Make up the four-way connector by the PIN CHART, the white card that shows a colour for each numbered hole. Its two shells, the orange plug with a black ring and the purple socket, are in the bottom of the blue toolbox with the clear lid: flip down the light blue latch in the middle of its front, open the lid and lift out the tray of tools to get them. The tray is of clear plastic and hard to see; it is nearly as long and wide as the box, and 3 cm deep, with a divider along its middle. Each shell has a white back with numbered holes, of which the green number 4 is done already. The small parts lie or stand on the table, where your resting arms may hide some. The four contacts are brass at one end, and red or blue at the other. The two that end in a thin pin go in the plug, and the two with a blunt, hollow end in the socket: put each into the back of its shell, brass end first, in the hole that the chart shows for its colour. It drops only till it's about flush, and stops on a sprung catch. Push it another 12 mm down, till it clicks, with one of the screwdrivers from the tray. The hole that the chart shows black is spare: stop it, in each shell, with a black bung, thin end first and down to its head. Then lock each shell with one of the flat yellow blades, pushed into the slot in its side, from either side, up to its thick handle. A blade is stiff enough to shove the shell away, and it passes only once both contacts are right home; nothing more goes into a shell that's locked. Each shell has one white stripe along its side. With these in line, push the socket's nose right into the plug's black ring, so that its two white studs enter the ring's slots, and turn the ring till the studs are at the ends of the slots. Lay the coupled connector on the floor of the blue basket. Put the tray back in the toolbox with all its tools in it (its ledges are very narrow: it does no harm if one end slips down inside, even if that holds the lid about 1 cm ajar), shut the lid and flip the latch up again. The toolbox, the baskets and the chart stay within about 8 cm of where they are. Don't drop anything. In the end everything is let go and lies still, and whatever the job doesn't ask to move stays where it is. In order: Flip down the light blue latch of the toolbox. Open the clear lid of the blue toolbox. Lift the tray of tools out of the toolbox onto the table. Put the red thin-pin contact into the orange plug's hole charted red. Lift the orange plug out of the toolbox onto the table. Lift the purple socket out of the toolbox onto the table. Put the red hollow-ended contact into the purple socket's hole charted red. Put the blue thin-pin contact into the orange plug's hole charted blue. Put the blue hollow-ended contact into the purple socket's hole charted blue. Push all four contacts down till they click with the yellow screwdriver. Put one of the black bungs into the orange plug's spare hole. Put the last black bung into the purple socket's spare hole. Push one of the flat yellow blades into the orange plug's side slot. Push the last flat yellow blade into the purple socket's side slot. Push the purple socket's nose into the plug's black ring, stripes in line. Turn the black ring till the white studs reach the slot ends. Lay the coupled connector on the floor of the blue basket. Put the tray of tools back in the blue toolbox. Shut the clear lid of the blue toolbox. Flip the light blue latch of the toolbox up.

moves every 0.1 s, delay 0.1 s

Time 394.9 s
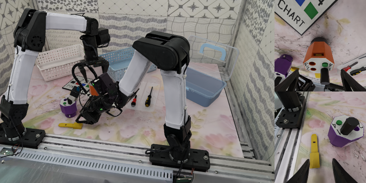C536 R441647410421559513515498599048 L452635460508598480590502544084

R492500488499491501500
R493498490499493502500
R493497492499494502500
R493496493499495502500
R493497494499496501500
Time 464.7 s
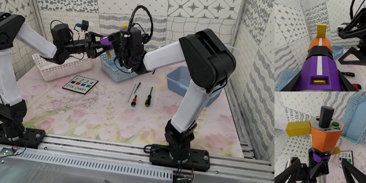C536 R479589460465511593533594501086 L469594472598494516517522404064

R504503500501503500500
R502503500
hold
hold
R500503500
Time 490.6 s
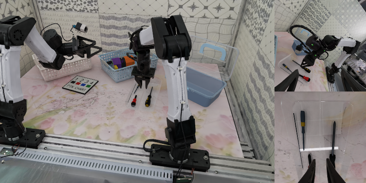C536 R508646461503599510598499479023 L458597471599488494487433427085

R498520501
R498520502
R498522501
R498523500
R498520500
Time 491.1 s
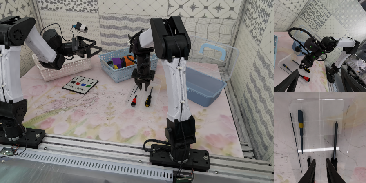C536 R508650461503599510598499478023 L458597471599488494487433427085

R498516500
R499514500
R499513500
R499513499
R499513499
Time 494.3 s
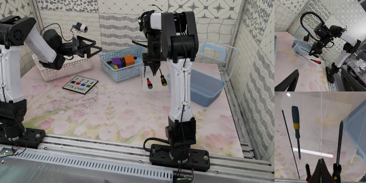C536 R522627460505600505600495506002 L458597471599488494487433427085

R529476496502473504499
R522477496503478504499
R529476494504477504499
R531475493505475504499
R523475493505478504499
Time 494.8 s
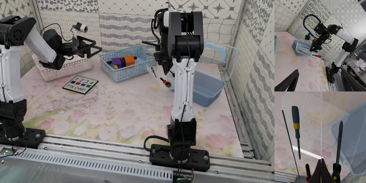C536 R534626460502600503595497530002 L458597471599488494487433427085

R528476491505476504499
R530479490504474504499
R520480491504477504499
R524481489505477504499
R525483488505474505499
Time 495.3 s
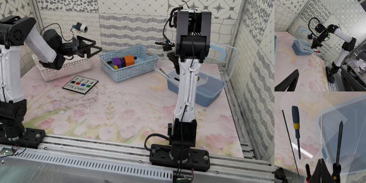C536 R548624458500600503586499551002 L458597471599488494487433427085

R523486490506474505499
R521489491505475505499
R516492499505481504499
R515494506505486504499
R514496514504491504499
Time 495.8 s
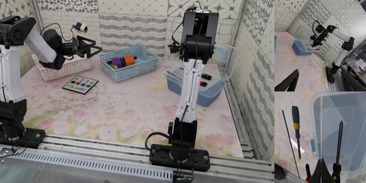C536 R559625457496600504571500571002 L458597471599488494487433427085

R515496518504494504499
R512495516503496503499
R504493509503497504499
R502491506503498504499
R502491505502498504499
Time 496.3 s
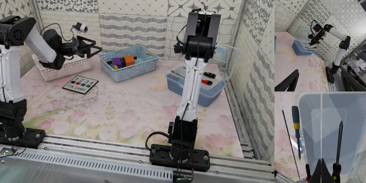C536 R565627462496600505569499573002 L458597471599488494487433427085

R503491506502498504499
R503492506502498503499
R502492504502499504499
R502492504502499504499
R502491503502499504499
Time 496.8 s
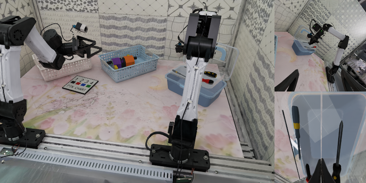C536 R567627465496600505568499573002 L458597471599488494487433427085

R500491501502499503499
R498491500502499503499
R497490499502499503499
R497490499502499503499
R497490499502499503499
R497490499502499503499
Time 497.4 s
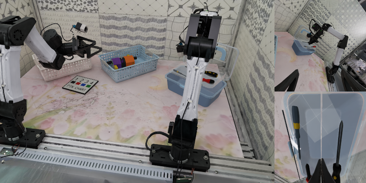C536 R568627466495600505568499573002 L458597471599488494487433427085

R497491499502499503499
R498493499502499503499
R498494499
R499494500
R499495500
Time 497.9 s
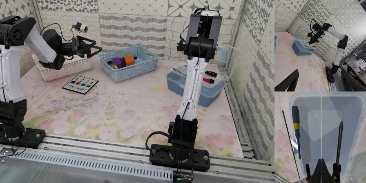C536 R567626466492600505568501574002 L458597471599488494487433427085

R500495501
R500496500
R500496500
R500497500
R500497500
R500497500
hold
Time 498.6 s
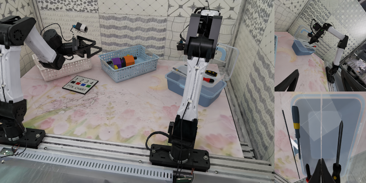C536 R567625466492599507567501574002 L458597471599488494487433427085

hold
hold
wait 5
R503508501499501499499
R504513502
R505514501
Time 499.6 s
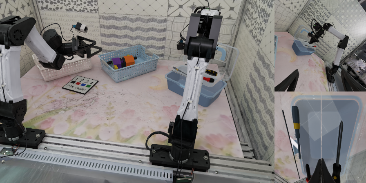C536 R567625466492599507567500574002 L458597471599488494487433427085

R504516501
R505516500
R505518500
R504515499497501500499
R504515499497501500499
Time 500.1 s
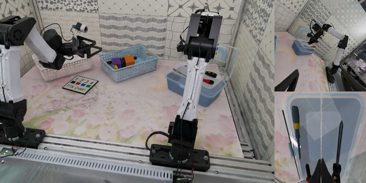C536 R568628467492599508568499574002 L458597471599488494487433427085

R504517499497501500499
R503520499497501500499
R503519498497501500499
R503515499497501500499
R503512499
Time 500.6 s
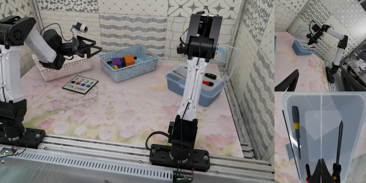C536 R568630467492599508568499574002 L458597471599488494487433427085

R503511499497501500499
R503511498497501500499
R503511498497501500499
R503511498497501500499
R502510498497501500499
R502509498497501500499
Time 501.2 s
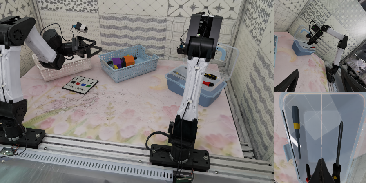C536 R568631467493599508568499573002 L458597471599488494487433427085

R501505498
hold
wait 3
R499500500
R498501500501499500499
R498502500
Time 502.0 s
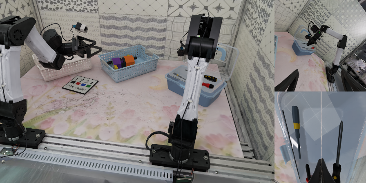C536 R569634467493600506568501573002 L458597471599488494487433427085

R499503501
R499500502
R499501502
R498501502
R497500502
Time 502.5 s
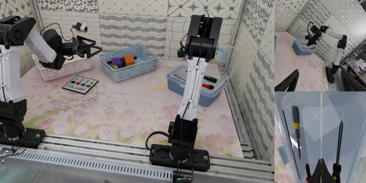C536 R569635466494600505568500573002 L458597471599488494487433427085

R497500501
R497500501
R497500501
R497499502
R497499502
R497499501
